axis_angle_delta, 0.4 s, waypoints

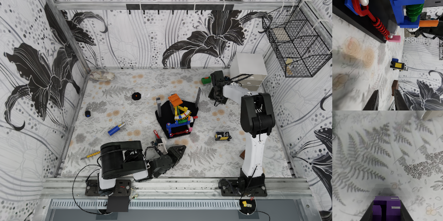R 486 -259 28, 39 -21 -89, -48 -88 0, 30. L 169 -36 49, 64 -70 -32, 21 -24 95, 20. Camera -125 39 903, 52 1 -86, 0 -100 -1

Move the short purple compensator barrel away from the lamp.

right position: -0.1 0.0 -0.6; rotation: -0.06 1.00 0.02 0.7; gripper: 0.0
left position: 0.0 0.0 0.0; rotation: 0.68 -0.67 -0.30 0.1; gripper: 2.0
